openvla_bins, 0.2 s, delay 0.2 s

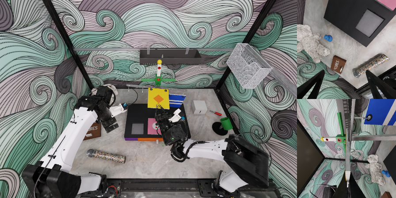R 55 37 644, -24 -86 46, -11 49 86, 5. L -208 114 666, -3 38 92, 52 79 -31, 96. Camera 792, 0 -65 -76

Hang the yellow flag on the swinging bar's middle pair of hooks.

128 128 131 128 128 128 0 128 128 128 128 128 128 255
